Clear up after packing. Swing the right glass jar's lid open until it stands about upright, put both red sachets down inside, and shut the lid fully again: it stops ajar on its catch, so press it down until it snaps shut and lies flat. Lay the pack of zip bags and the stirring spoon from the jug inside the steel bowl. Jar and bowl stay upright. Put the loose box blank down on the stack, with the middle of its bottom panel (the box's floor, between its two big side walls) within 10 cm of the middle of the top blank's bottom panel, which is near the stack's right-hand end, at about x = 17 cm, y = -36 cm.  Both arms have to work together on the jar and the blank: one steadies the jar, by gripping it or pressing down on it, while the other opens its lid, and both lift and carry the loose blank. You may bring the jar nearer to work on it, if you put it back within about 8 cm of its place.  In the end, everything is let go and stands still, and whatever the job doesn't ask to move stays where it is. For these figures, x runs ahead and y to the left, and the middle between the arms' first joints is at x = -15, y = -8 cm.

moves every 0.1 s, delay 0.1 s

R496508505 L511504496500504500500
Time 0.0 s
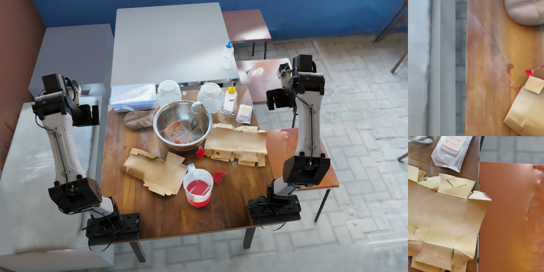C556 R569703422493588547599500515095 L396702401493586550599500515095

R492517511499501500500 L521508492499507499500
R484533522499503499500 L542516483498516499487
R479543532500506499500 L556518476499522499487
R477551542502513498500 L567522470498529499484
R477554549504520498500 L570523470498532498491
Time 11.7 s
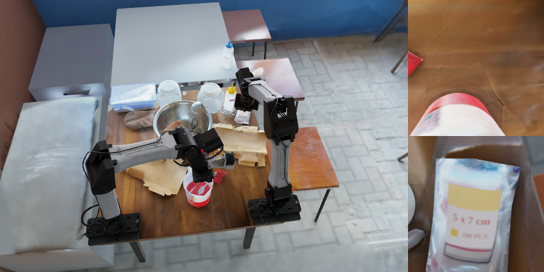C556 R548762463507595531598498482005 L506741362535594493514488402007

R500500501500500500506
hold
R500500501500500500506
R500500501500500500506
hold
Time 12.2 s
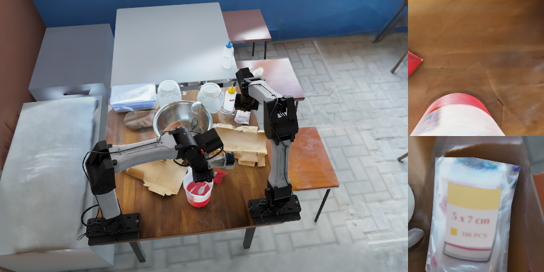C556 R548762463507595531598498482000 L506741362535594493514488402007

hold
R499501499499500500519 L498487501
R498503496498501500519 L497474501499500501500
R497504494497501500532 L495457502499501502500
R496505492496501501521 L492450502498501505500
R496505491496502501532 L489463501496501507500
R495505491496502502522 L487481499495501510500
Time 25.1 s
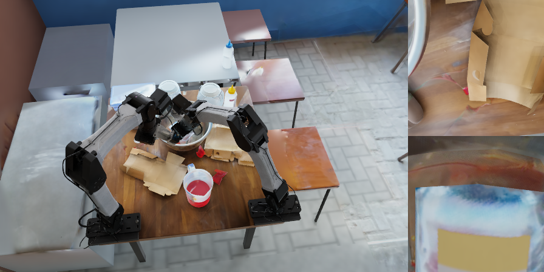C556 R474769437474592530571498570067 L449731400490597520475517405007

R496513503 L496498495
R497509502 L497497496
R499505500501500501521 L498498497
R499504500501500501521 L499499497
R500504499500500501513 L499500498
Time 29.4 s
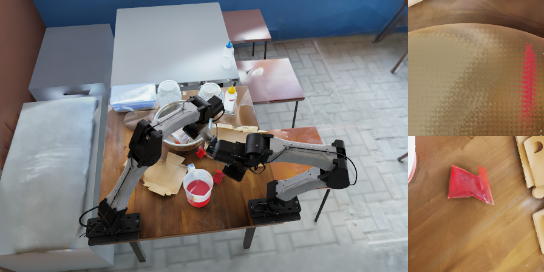C556 R523736371483593533546478586041 L487761430477592531441512420007

L504517503
L503513503501500501514
L502513501500500501514
L501513500499500502510
L500513499
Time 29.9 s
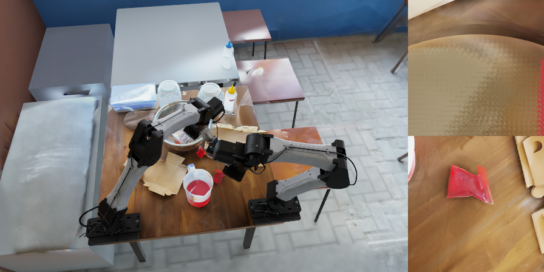C556 R524736371484593533546478586041 L488763431479592533441515421019

L500511499
L501509499
L501505499
hold
hold
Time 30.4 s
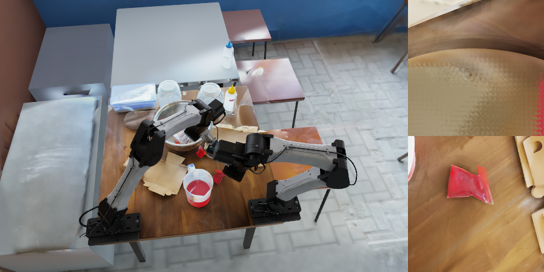C556 R524736371484593533546478586041 L488766431477592532440513421020

hold
R487499494501495500500 L499488501
R476499487502491499500 L497476502
R453499476504486498500 L490458501
R435496470507484499500 L481444499
R423496466510487499500 L460449487495501494500
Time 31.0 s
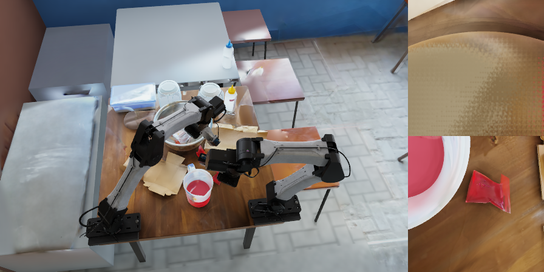C556 R516737365484593532532474591041 L488761432477592533440513421020

R419497466513491500500 L443453477491501488500
R418504472516498500500 L428459468489502478506
R419511478518502501500 L432465469492503469506
R423525492519507501500 L439478468496506462506
R428535502520510502500 L446487468500508457500
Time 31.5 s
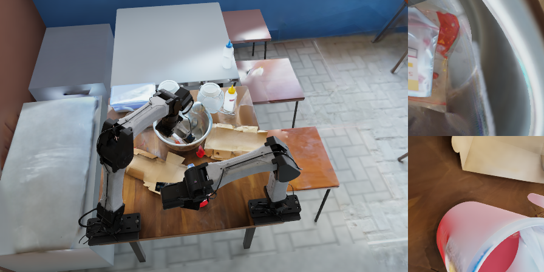C556 R482741349484588544518459589041 L460750420489598517447509416026

R440540513517512502500 L452497471508507456505
R450540518515511502500 L456502475515505457500
R465529519511509503500 L467506481520503464500
R474520518509508503500 L475507489523501471500
R486508515506505503500 L487502499521501479500
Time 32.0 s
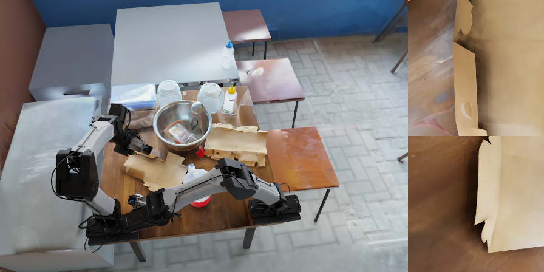C556 R460758350490580559527445579041 L431757403530593520464530412031

R492502511505503502500 L494498504519500484500
R498500508504502500500 L501490510515502490500
R499500508503502500500 L504486510513503493500
R499501507503502499500 L506484509510503495500
R500501507503502499500 L505485506508503496500
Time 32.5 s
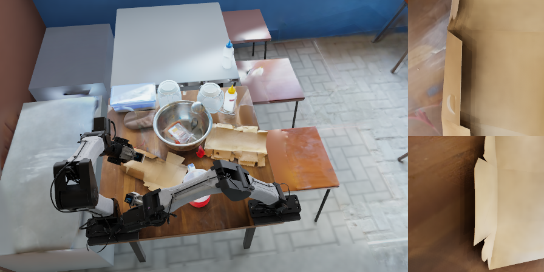C556 R458759352489578561530444577041 L427761402541586531472544415031

R500502506502501499500 L504487504507502496500
R502502505 L504487503507502496500
R502501503 L503490503506502497500
R502502502 L502494501503502498500
R502502500
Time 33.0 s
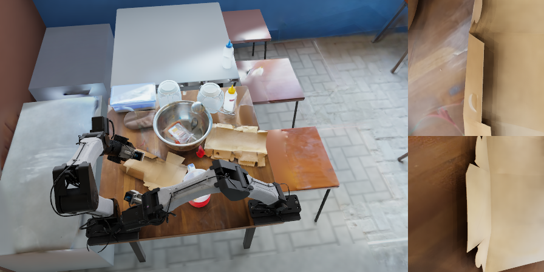C556 R457759353489577563532443576041 L428758403544583536472550418031

R502502500
R502502500
R502502500
R502502500
R502502500
hold
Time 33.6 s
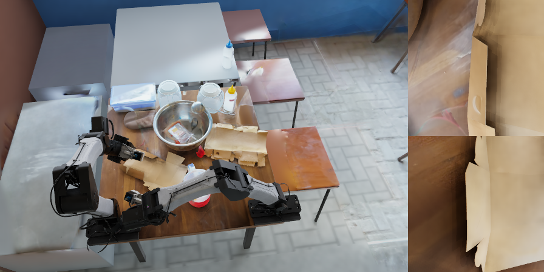C556 R457759353490577563531442575041 L428757403545582536472552419031

hold
hold
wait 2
R498505506 L503508505500500501500
R497511513 L506515510501502502500
R495518520 L510524514
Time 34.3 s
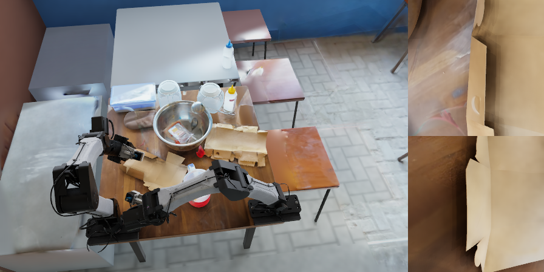C556 R458761354491577563530442575041 L428758404546582535471551419031

R492521523 L512528516
R490521521500499503500 L512528517
R488522518500498503500 L511526519503498502500
R488519513500498503500 L509520518504497502500
R488517511500498503500 L507516516504497501500
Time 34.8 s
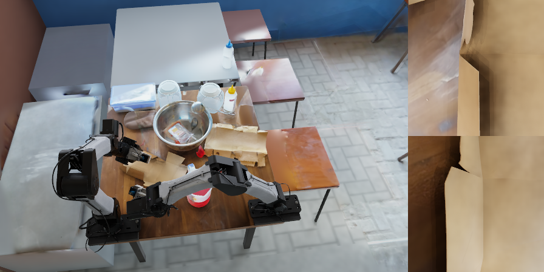C556 R458769364493577563530441575041 L434769407546583532468549419031

R490515509500499503500 L506512514503497501500
R492513508 L505511512502497501500
R493509505 L504509508502498501500
R494506503 L502505505
R495503501500500502460 L501503503501498501469
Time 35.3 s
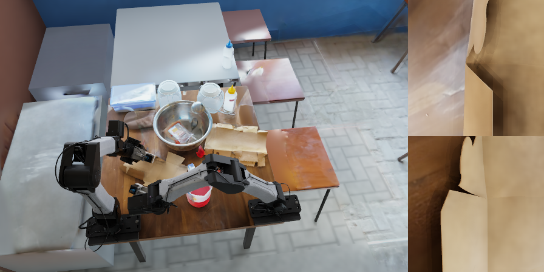C556 R457774367492577563530441575041 L436774411546582534468551420031

R496503500500500501460 L501502502500498501469
R497503500500500501482 L501503501500498501488
R498507494496500501500 L499506499498498502500
R497508493495500501500 L498506498498498502500
R497508494495500501500 L498506498498498502500
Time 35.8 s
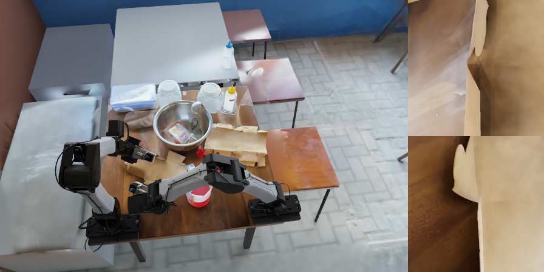C556 R456773369491574567530438572002 L436773412547581536469553421004

R495498490495500501499 L497495494
R493487486495500501499 L495485490
R491475482496500501499 L492473486
R491464480 L490461484
R493460484 L493459487
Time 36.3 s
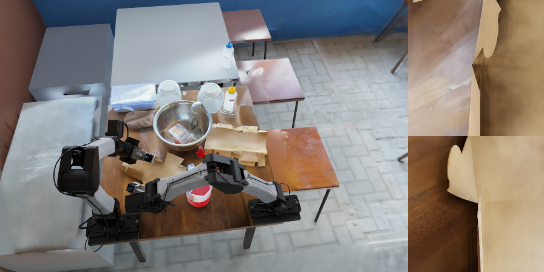C556 R454770366491578562531443576001 L435771409543583535469550419003

R496462489 L496461491
R500474495 L499472496502502498498
R501483498503500499500 L501481499503502498499
R502488500503500500500 L502485501503502498499
R501489501504500500500 L502486503504502498499
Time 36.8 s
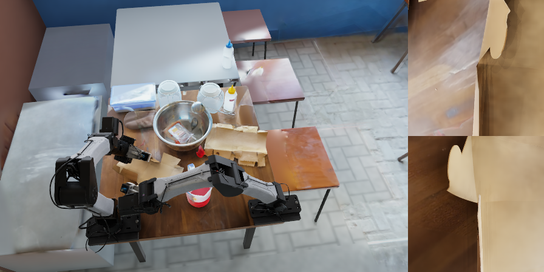C556 R452763362491579561531444577001 L433763405542584533470548418003

R501489501504500500500 L502485504505502498499
R501489502504500500500 L502485505505502498499
R501489502504500500500 L502486505505502498499
R501492503504500500500 L502489505504502498499
R501494502 L502494504503502498499
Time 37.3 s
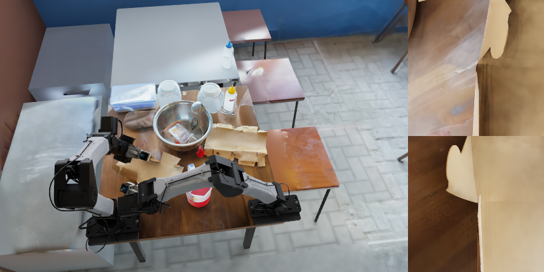C556 R452761362491578562531443576001 L433761405543583534470549418003

R501496501 L501497502
R500498500 L501499502
hold
hold
hold
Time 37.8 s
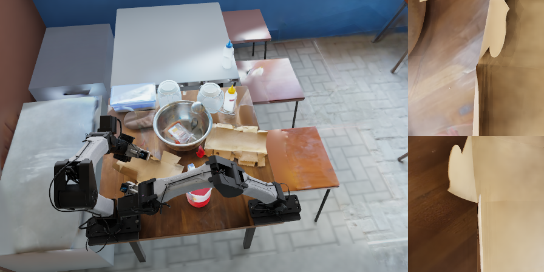C556 R452760362491577564532442575001 L433760406545582535470551419003

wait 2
R498487499499499500500 L497487499
R495475499499498500500 L493475498500499500499
R494457501499496500500 L489456499500497500499
R494447503499495499500 L487443499500495500499
R509445515499489498500 L494440505499489500499
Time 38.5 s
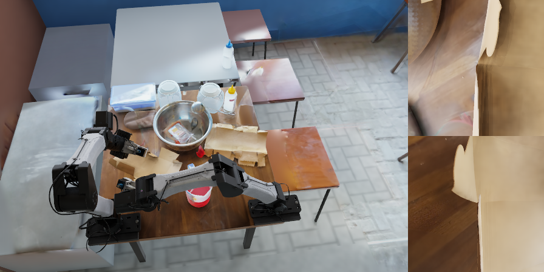C556 R451753363489576564532441574001 L431754406544582536469552420003

R523446524498484497500 L501443510498484499499
R549464522498484497500 L527465509496484499499
R565471515497487499500 L549484507495486501499
R575485508496489500500 L563502503493488502499
R574493507497492501500 L564507503494486502499
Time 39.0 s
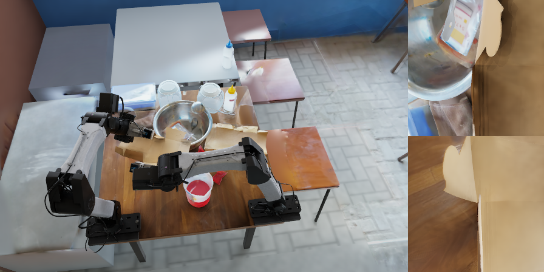C556 R467733371483575563521440577001 L443730411543579543477556420003

R574499507498492500500 L565509505494486502499
R575501508498493500500 L566507506496487502499
R576500510498494500500 L567505507497487502499
R577500510498494501500 L568504507498488501499
R578502511499494500500 L569506508498488501499
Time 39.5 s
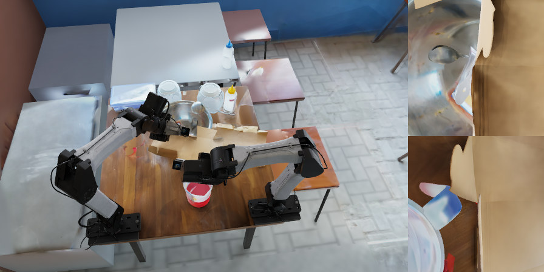C556 R501731373478576561515441579001 L473731412538582543480553417003

R579504512499494500500 L570508509498488500499
R577511517499495499500 L569514514498488500499
R574517521499495499500 L566520518498488501499
R569525528500494498500 L561529524498488501499
R564530532501492498500 L555537528497487502499
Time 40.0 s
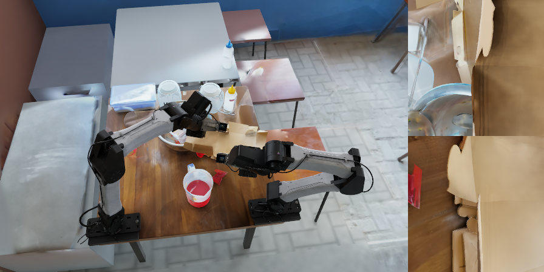C556 R535733381475577558515443581001 L506732418538580546485554417003

R555532537503489499500 L546547532496487504499
R545531542505485499500 L536556534495485507499
R529531541509479502500 L516568532494484511499
R518532539512476503500 L503573529494484512499
R503534530514477502500 L487573519495485512499
